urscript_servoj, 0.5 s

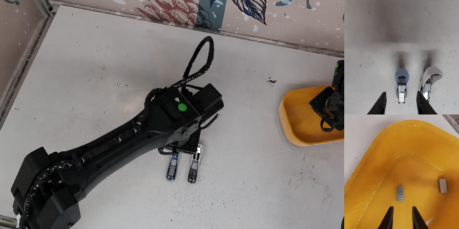R joints -2 130 105 -42 18 34, 524 -375 54, 35 -32 -88, -65 -76 2, 28. L joints -41 126 109 -71 -1 -39, 337 27 79, 4 -1 -100, -2 -100 1, 44. Camera 157 5 760, 35 7 -93, 21 -98 0
servoj([-0.0348, 2.2752, 1.8360, -0.7390, 0.3117, 0.5974]) # right
rq_move(181) # right
servoj([-0.7070, 2.2076, 1.9060, -1.2349, -0.0177, -0.6858]) # left
rq_move(139) # left

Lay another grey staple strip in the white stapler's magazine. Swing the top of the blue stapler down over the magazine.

servoj([-0.0349, 2.3180, 1.8410, -0.6903, 0.3105, 0.5986]) # right
rq_move(179) # right
